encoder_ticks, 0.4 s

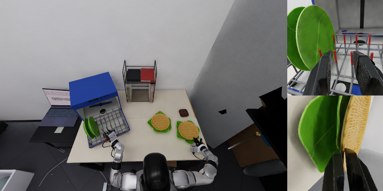R joints -10 -73 14 50 -37 -50 -12, 287 -395 67, 86 15 -50, 47 17 86, 6. L joints -13 33 7 -26 -32 35 53, 330 341 181, 74 67 1, 67 -74 -12, 27. Camera -46 71 1051, 65 -3 -76, -4 -100 1
1940,1221,2204,2621,1626,1475,1910,6,1902,2429,2126,1751,1688,2448,2646,27

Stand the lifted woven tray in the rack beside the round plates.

2071,1250,2117,2396,1711,1605,1867,0,1749,2330,2080,1704,1494,2591,2638,27
